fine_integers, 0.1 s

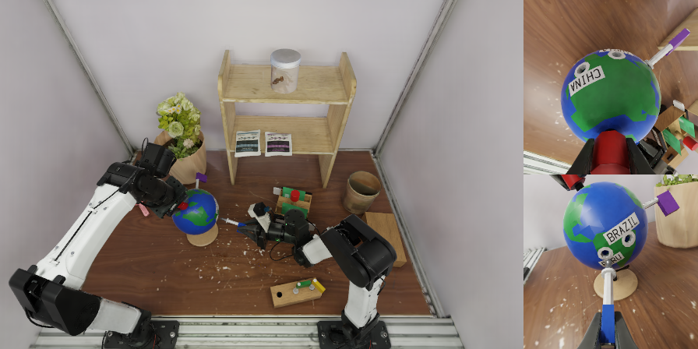R 288 23 113, 24 96 -16, 95 -27 -19, 9. L 301 198 234, 33 -18 -93, 68 -64 37, 29. Camera -125 -42 883, 64 0 -77, 0 -100 0
28803,2324,11317,-15861,-10121,-11667,909,30056,19763,23394,25720,11389,3339,2937

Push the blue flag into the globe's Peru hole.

28749,2339,11748,-15438,-10245,-11988,0,30063,19760,23398,25706,11374,3357,1352
